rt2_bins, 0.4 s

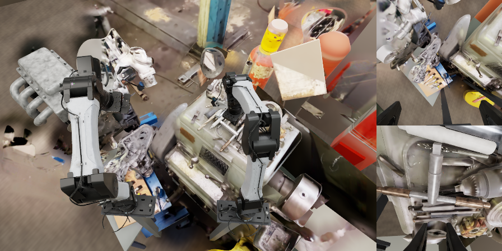R 364 -198 120, -4 -22 -98, 81 -58 10, 24. L 277 273 313, 44 -2 -90, -2 -100 1, 95. Camera -177 -7 952, 52 2 -85, 6 -100 1

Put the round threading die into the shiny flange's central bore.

0 148 97 129 125 129 148 255 128 128 128 128 128 128 0
